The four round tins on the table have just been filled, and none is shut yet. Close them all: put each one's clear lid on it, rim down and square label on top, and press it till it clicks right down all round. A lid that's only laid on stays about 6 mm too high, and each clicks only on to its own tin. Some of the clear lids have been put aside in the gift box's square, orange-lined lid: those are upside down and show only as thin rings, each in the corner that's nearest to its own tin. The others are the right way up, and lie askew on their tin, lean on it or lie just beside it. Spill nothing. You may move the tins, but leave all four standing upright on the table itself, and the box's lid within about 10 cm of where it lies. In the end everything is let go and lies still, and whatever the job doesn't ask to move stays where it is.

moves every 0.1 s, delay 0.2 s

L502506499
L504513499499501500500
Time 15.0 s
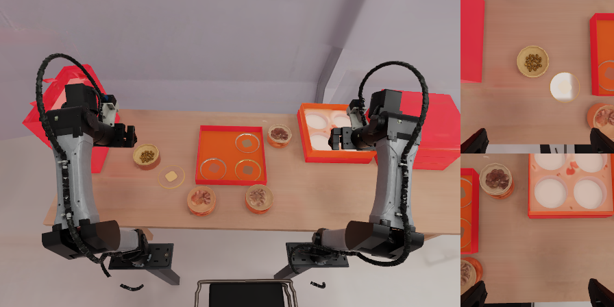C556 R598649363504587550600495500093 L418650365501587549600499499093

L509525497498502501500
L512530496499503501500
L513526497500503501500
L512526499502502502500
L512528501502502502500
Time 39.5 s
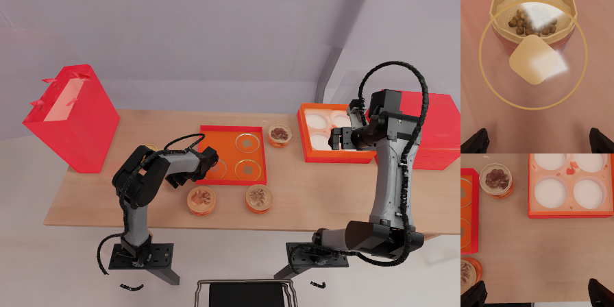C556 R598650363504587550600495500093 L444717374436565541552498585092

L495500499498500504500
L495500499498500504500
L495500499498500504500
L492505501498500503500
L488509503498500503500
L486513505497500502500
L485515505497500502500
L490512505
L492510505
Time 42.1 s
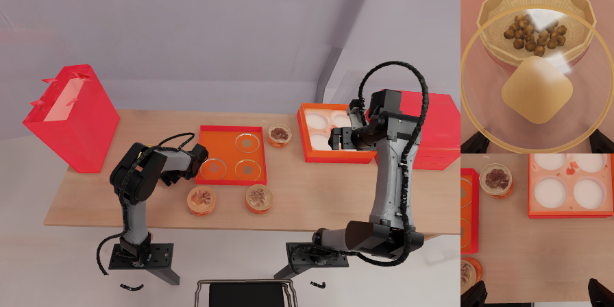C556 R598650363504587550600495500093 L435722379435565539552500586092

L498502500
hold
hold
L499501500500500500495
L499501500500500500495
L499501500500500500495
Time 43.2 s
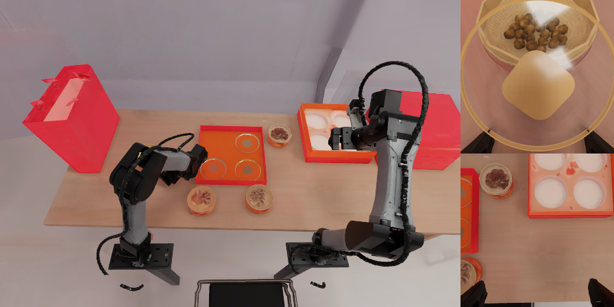C556 R598650363504587550600495500093 L435723379435565539552501585081

L500500500500500500495
L500500500500500500495
L500500500500500500495
L500500500500500500508
hold
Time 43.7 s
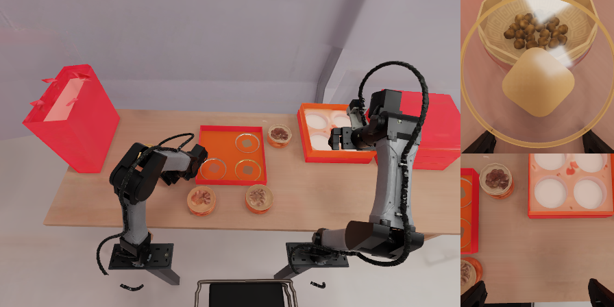C556 R598650363504587550600495500093 L435723379435565539552501585079

hold
hold
hold
L500500500500500500508
L500500500500500500504
hold
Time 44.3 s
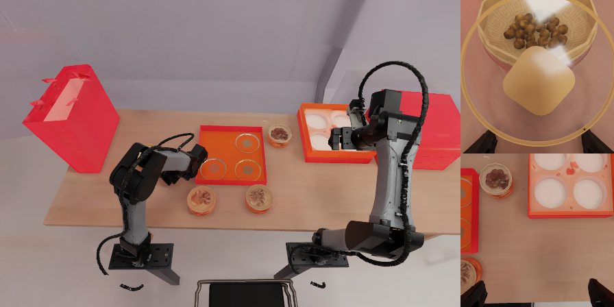C556 R598650363504587550600495500093 L435723379435565539552501585078

L500500500500500500504
L500500500500500500504
L500500500500500500504
L500500500500500500504
hold
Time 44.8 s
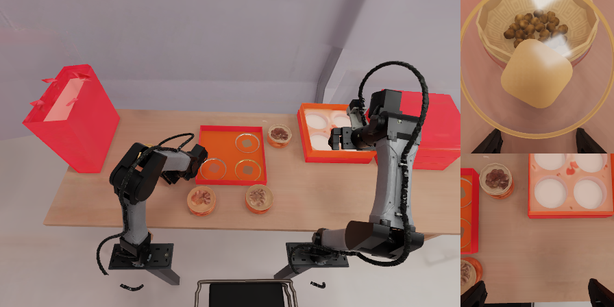C556 R598650363504587550600495500093 L435723379435565539552501585067

hold
hold
hold
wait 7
L500500500500500500530
L500500500500500500530
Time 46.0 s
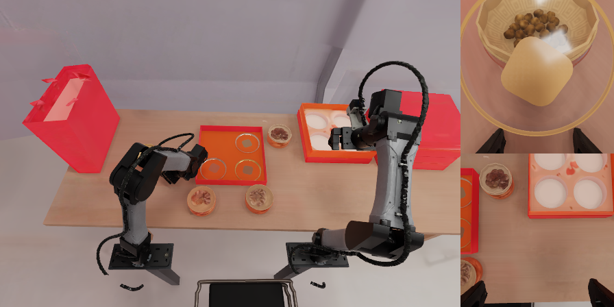C556 R598650363504587550600495500093 L435723379435565539552501585063

L500500500500500500516
hold
hold
hold
hold
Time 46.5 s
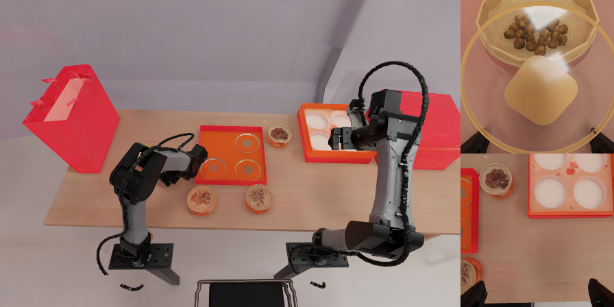C556 R598650363504587550600495500093 L435723379435565539552501585092

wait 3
L499500501502499503500
L498501502504499506500
L497501503506498509500
L497500504509498511500
L499500503507498508500
L501500502504499504500
L502500501
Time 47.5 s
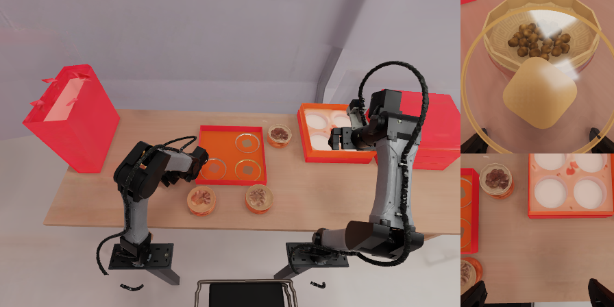C556 R598650363504587550600495500093 L433723379429557541551502586092

L503500501
L503500501
L503500501
L503500501
L503500501
L503500501
L503500500
L503500500
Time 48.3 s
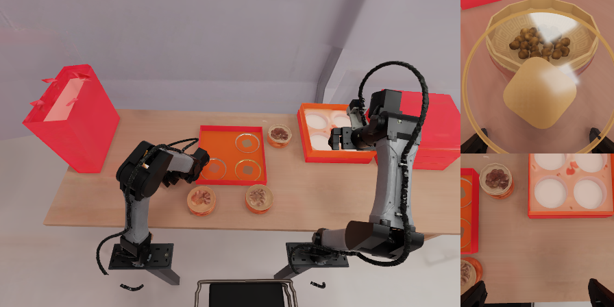C556 R598650363504587550600495500093 L433723379427554541550501587092

L502500500
hold
hold
L501500500500500500495
L501500500500500500495
L501500500500500500495
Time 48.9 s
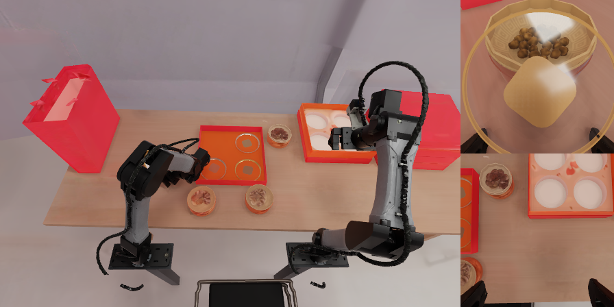C556 R598650363504587550600495500093 L433723379427554541550501587091

L501500500500501499495
L501500500500501499495
L501500500500501499495
L501500500500500499495
L501500500500500499495
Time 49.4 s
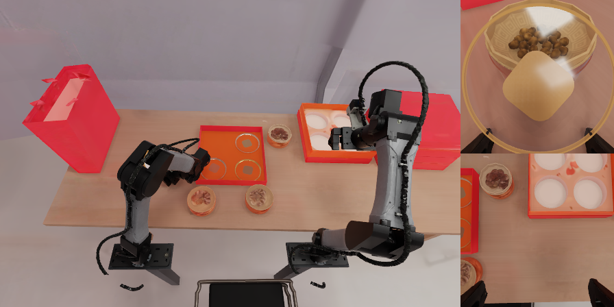C556 R598650363504587550600495500093 L433723379427554541550501587082

L501500500500500499495
L501500500500501499495
L501500500500501499495
L501500500500500499508
hold
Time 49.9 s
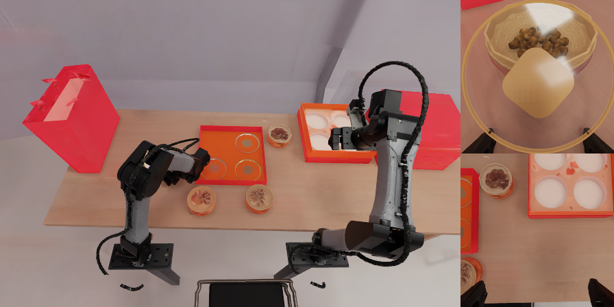C556 R598650363504587550600495500093 L433723379427554541550501587080

hold
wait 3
L501500500500501500504
hold
hold
hold
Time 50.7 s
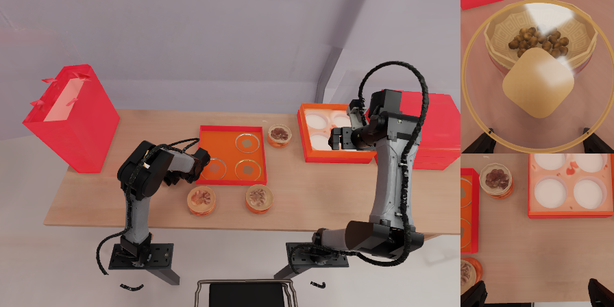C556 R598650363504587550600495500093 L433723380427554541550501587080

hold
hold
hold
hold
hold
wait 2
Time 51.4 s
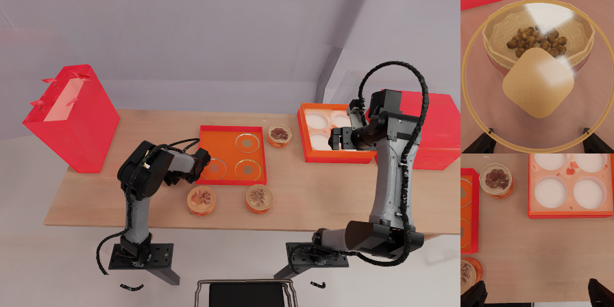C556 R598650363504587550600495500093 L433723380427554542550501586080

L500493499
L500486499
L499480499498501497500
L498474499496503495500
L494473501491506492500
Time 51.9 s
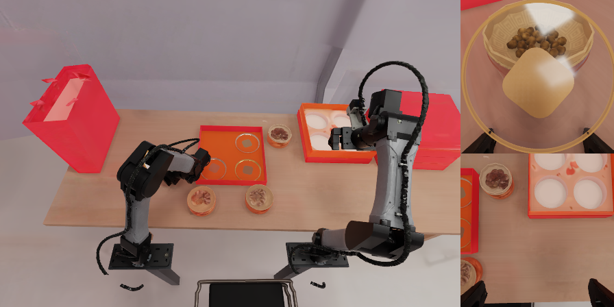C556 R598650363504587550600495500093 L434722380427554542551501586080

L490475500486509490500
L485479500482511488500
L486481499480514487500
L488485499478516486500
L488488500478517485500
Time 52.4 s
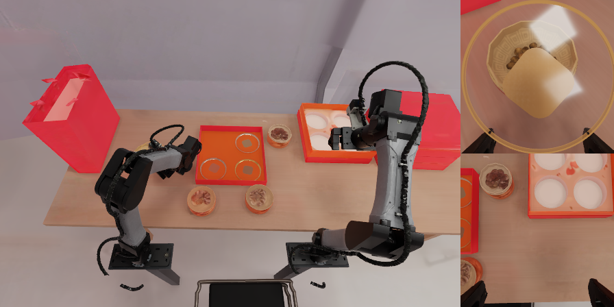C556 R598650363504587550600495500093 L431711381442570542558500581080

L488489503479518484500
L489489504482517484500
L494490504487514487500
L496491503490513489500
L497492503492511490500
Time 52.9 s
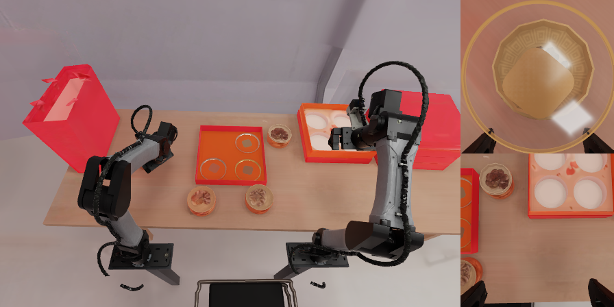C556 R598650363504587550600495500093 L424710381461587531570506572080

L494491505493509491500
L494490506495507492500
L496494507496506494500
L497500506497504496500
L497504506498503497500
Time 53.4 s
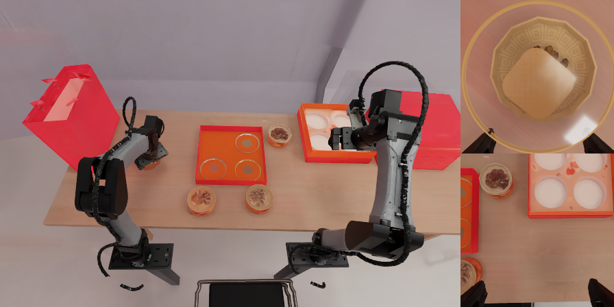C556 R598650363504587550600495500093 L422709381474593526577504563080

L497504506
L497501507
L497500507
L497499507
L497499507
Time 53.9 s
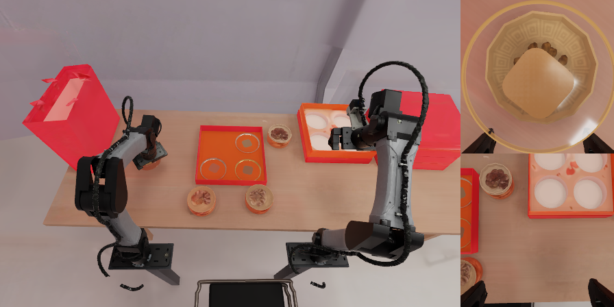C556 R598650363504587550600495500093 L422710381478595524580503560080

L496499507
L496499507
L496499507
L496499507
L496499507
L497498507
L499497507
L500497505
L500498503
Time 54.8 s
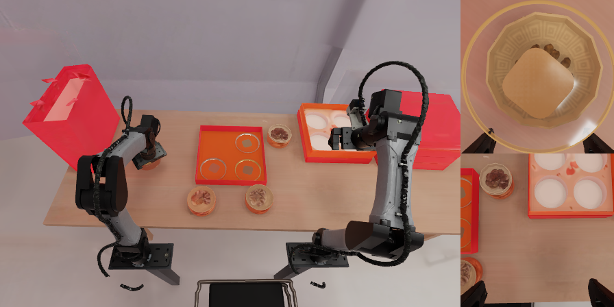C556 R598650363504587550600495500093 L421711382479595523580503560080

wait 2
L500502501
L500505501
L500506501
L500509499
L500511498
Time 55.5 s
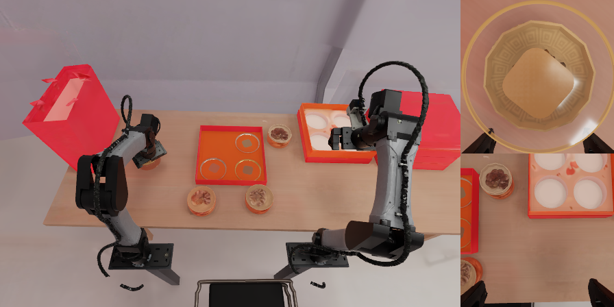C556 R598650363504587550600495500093 L421710383479594525580502560080

L500511496
L500514494496500499500
L500515493494500498500
L500514493494500498500
L501514493494500497500
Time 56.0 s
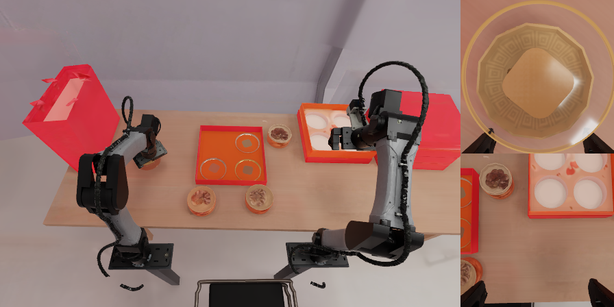C556 R598650363504587550600495500093 L421712384479594526580502560080

L502517491492500497500
L502518489492500497500
L503521486491500496500
L504524483489500495500
L500500500500500500500
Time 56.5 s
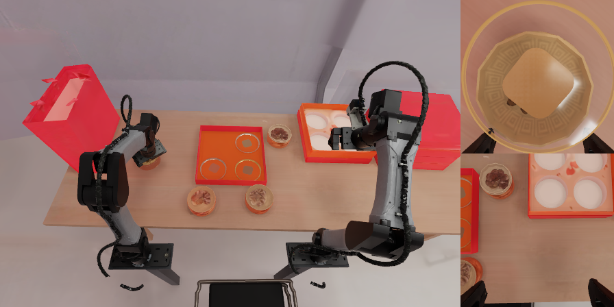C556 R598650363504587550600495500093 L420712386479594526579501561080

L500500500
L501501498
L502501498
L502500497
L503498495
L504498493498500500500
L505498490
L505498487497500500500
L505498485496500500500
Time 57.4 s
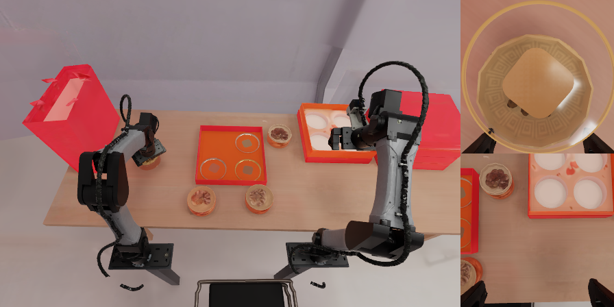C556 R598650363504587550600495500093 L420712386479594526579501561080

L504498486497500500500
L504498488
L504497490
L504497490
L504497491
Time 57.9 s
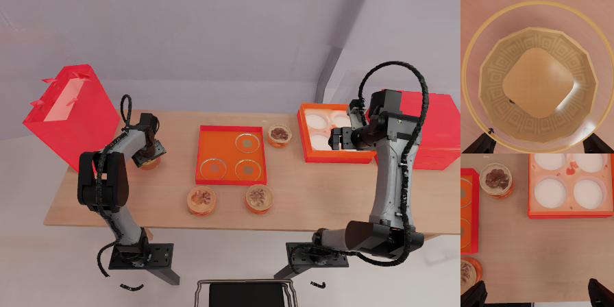C556 R598650363504587550600495500093 L420712385480595524579502561080

L504497491
L504497491
L504497491
L503497491
L504497491
L503498492
L502499493
L502499493
L502499493
L502499493
L502499493
L502499493
L501498495
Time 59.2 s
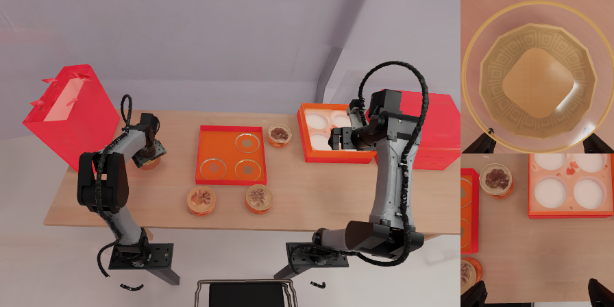C556 R598650363504587550600495500093 L421712384480595523579502561080

L500498497
hold
hold
hold
L500504499
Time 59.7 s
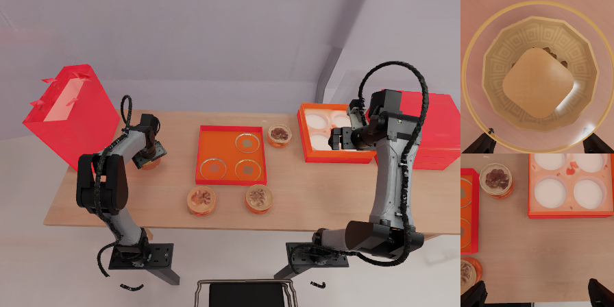C556 R598650363504587550600495500093 L421711382480595523579502561080

L500507499501500501500
L501507500
L501508501500500501500
L501510501498500499500
L500510500497500499500
L500513499495500498500
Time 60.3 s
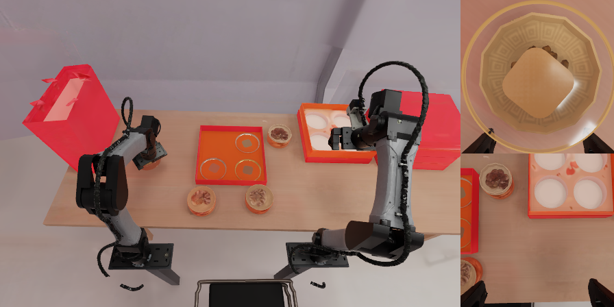C556 R598650363504587550600495500093 L422712382479595524579502561080

L501516498494500497500
L501517498493500497500
L502519496492500496500
L501517497493500496504
L500513499495500497500
L499513500495500497504
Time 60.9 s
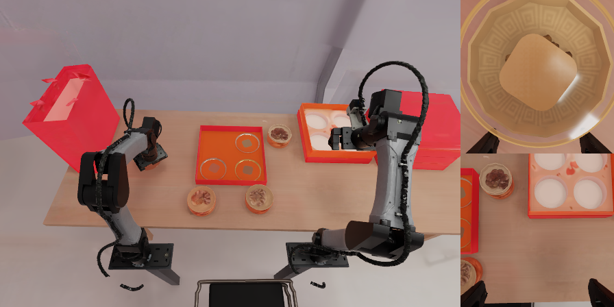C556 R598650363504587550600495500093 L423715381482596520580502560073

L500500500500500500504
L500500500
L500499501500500500506
L498500500
L498500501
